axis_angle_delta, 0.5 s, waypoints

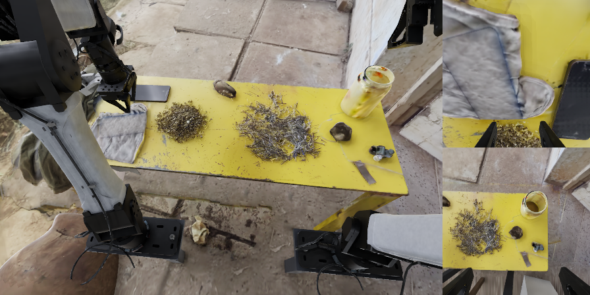R 275 -273 310, 48 1 -88, -1 -100 -2, 95. L 339 327 58, -7 -3 -100, 100 2 -7, 47. Camera -75 13 542, 51 7 -86, 8 -100 -3

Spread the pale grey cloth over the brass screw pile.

left position: -12.8 2.4 -0.9; rotation: 0.16 -0.67 -0.73 5.4; gripper: 3.7
